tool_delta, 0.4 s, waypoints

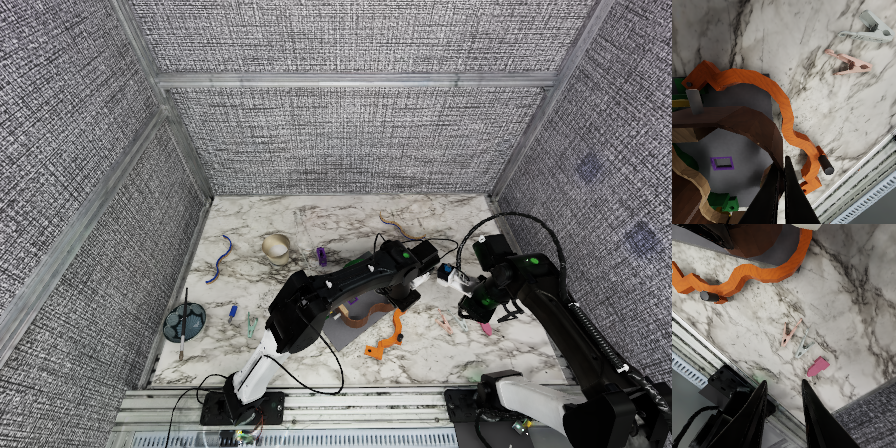R 328 724 320, -13 99 11, 64 0 77, 33. L 170 780 368, 15 99 7, 58 -3 -82, 4. Camera 880, 0 77 64, 100 0 0

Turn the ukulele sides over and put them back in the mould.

R500500500500500500501 L494496527499499500496
